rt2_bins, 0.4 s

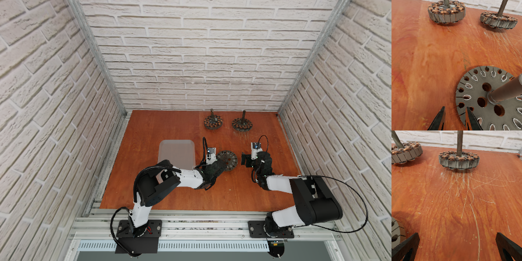R 370 -274 74, 89 -2 -46, 2 -100 8, 92. L 331 -55 65, 83 -22 -52, -15 -97 18, 24. Camera -117 58 886, 63 -1 -78, 0 -100 2

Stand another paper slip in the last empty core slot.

0 128 128 128 128 128 128 0 112 160 143 137 184 128 188
